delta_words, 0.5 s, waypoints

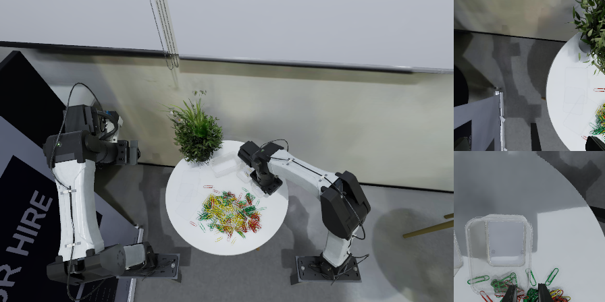R 134 842 371, 16 99 7, 64 -5 -76, 18. L -327 617 383, 2 88 47, 100 -2 0, 92. Camera 924, -2 84 54, 100 2 0

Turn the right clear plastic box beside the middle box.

R right 7 up 4 away 4 tipaway 3 cw 2 tipright 1 L right 0 tipaway 0
